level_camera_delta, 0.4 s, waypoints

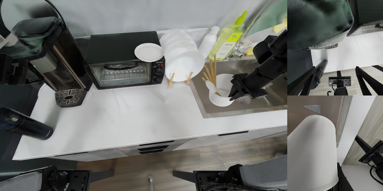R 358 407 241, -14 99 -5, 28 -1 -96, 8. L -353 261 223, 2 90 43, 100 -1 -3, 93. Camera 744, 0 85 53, 100 0 0

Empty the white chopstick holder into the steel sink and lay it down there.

R607567546502495476492 L500500500
